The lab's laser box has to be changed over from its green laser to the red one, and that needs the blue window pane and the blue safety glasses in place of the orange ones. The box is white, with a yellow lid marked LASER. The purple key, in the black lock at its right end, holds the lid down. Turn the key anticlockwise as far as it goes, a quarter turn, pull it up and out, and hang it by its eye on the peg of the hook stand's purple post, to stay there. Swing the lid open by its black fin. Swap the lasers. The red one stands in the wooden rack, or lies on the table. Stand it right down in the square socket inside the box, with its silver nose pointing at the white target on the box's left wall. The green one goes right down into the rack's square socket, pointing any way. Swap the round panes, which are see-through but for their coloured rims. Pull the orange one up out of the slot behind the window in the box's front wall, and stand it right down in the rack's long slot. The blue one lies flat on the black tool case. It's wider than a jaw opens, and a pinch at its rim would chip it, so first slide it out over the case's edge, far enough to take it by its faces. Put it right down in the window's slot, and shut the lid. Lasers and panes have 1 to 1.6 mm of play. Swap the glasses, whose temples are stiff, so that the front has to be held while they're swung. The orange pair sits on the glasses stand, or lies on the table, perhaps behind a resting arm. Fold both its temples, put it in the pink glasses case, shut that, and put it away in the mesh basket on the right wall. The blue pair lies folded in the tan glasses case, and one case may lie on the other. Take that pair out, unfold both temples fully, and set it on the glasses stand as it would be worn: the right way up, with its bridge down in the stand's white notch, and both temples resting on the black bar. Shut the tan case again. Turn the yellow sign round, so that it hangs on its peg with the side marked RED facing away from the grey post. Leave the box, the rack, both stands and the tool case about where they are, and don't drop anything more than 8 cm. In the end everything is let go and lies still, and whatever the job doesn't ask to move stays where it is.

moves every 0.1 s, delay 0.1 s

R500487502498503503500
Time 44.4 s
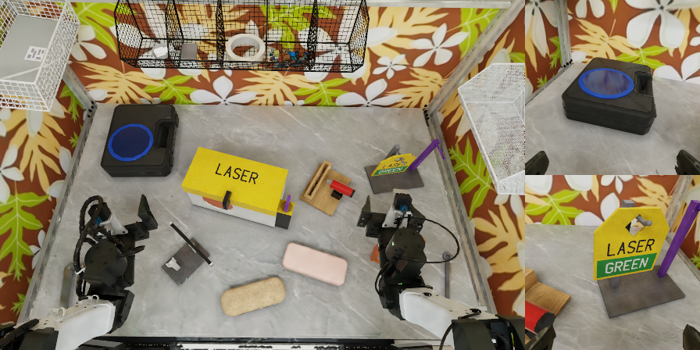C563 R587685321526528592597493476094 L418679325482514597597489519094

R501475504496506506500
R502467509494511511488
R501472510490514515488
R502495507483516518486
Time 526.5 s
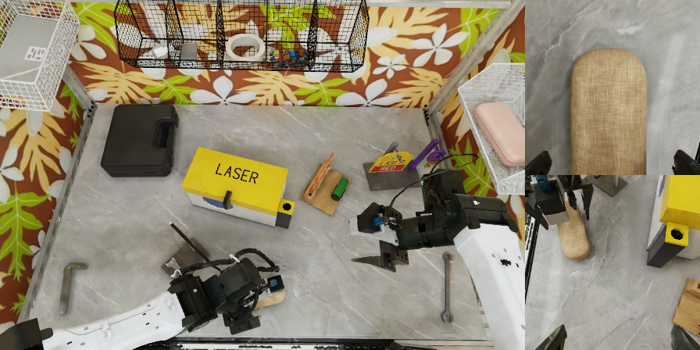C563 R554663298430571511513498599078 L496703271543590509527496404090

R497498495498499502500 L505508503500500498500
R499499497 L505506503
R499500498 L504503503
L503500504
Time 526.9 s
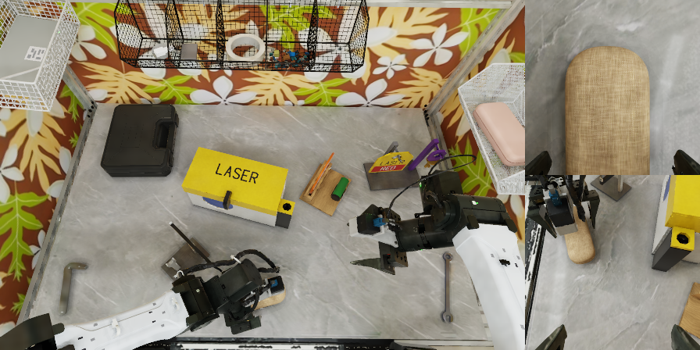C563 R553662297429570509512500599078 L496706271544590508526496404090

L503499504
L502499503
L502499503
L502499503
L502499503
L502500503
L502499503
L501500503
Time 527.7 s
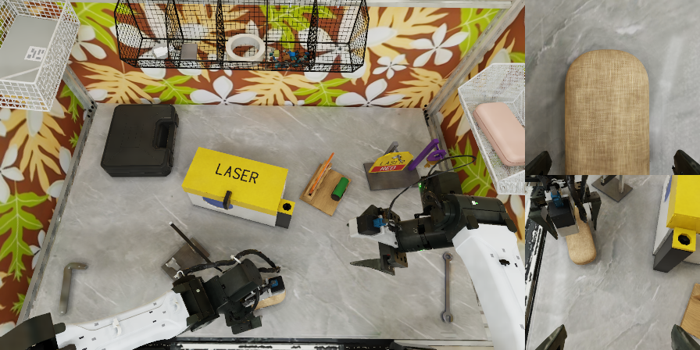C563 R553662297429569509512500599078 L497706271545589508526496404090

L501500503
L501500503
L501500503
L501500503
L501500503
L501500503
L501500503
L501499503
L501499502
L501499502
L501499502
L501499502
L501499502
L501499502
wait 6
L501499500501501500495
L501499500500500500495
L501499500500500500494
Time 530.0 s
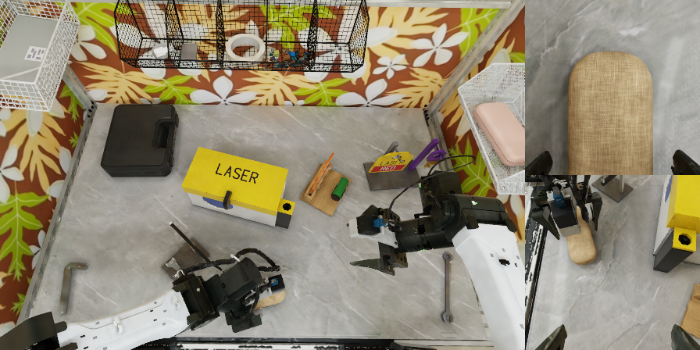C563 R553663297429569509512500599078 L497706271545589509526496404087

L501499500500500500494
L501499500500500500494
L501499500500500499494
L501499500500500500494
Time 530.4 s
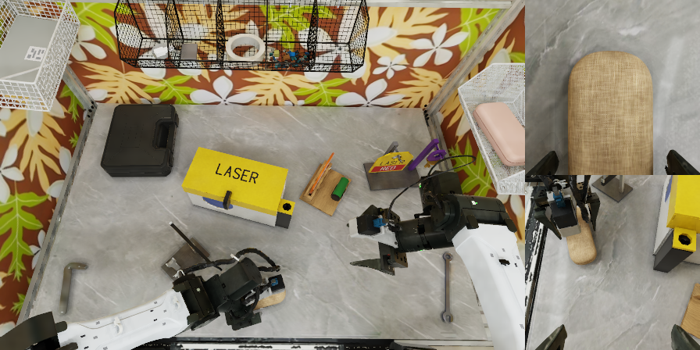C563 R553663297429569509512500599078 L497706271545589508526496404078

L501499500500500500494
L500499500500500500494
L500499500500500500494
L500499500500500500494
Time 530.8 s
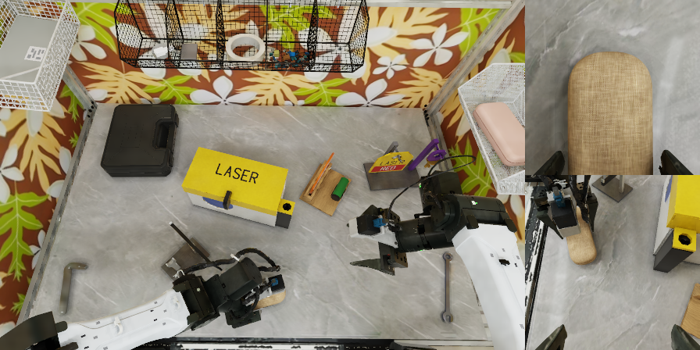C563 R553663297429569509512500599078 L497706271545589508526496404070

L500499500500500500494
L500499500500500500494
L500499500500500500494
L500499500500500500494
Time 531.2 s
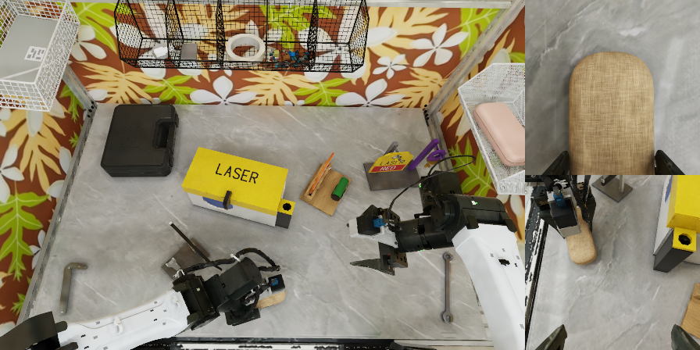C563 R553663297429569509512500599078 L497706272545589508526496404062

L500499500500500500495
L500499500500500500495
L500499500500500500507
hold
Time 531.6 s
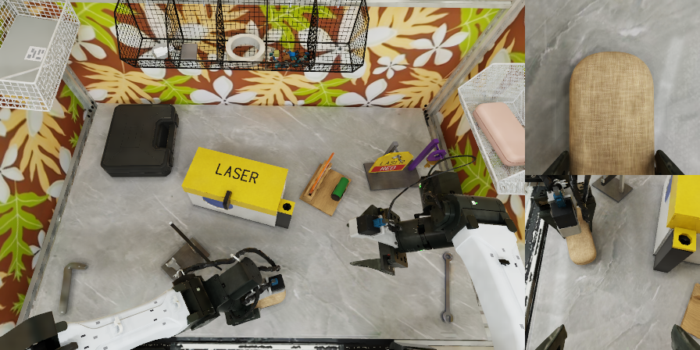C563 R553663297429569509512500599078 L497706272545589508526496404061

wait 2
L500496500
L500492500
L500489500
L501486500
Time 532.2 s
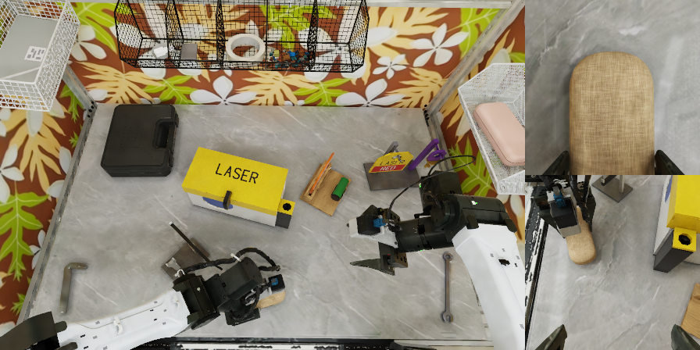C563 R553663297429569509512500599078 L497706271544589508526495404061

L501487501
L502489501
L502492501
L502493501
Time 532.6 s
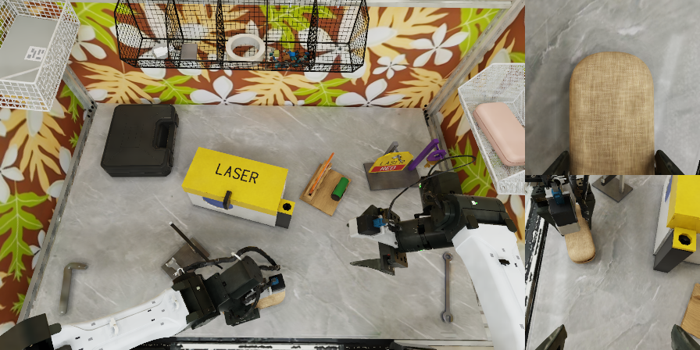C563 R553663297429569509512500599078 L496704271543590507526495404061

L503493501
L502493501
L502493501
L502493501
L503493501
L503493501
L503493501
L503494501
L503494501
L503493501504500498500
L504493500507500499500
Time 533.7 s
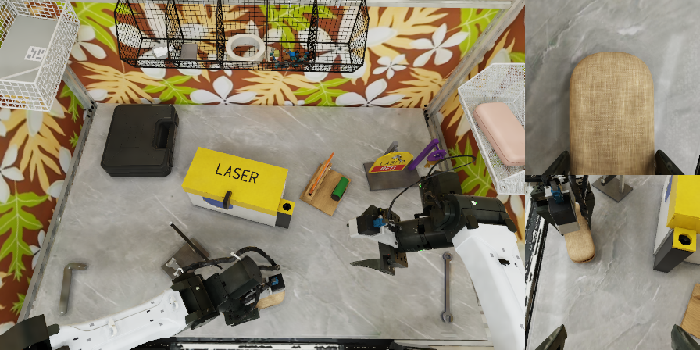C563 R553663297429569509512500599078 L496704271543590507526495404061

L504493500511500500500
L504494499513500502500
L504496499515499502500
L503496501516498503500
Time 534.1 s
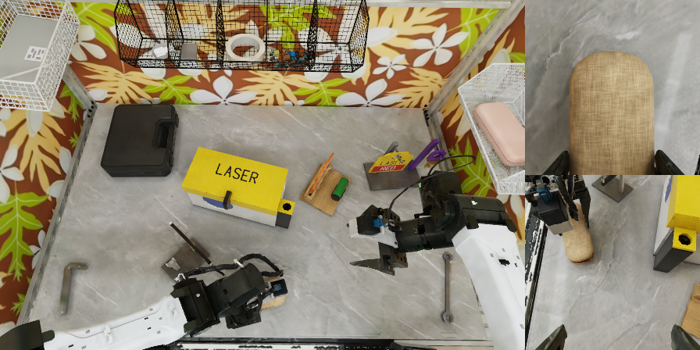C563 R553663297429569509512500599078 L497702271542590514524503403061

L503496502516497502500
L502496503517496502500
L501495503517496502500
L501495503517496502500
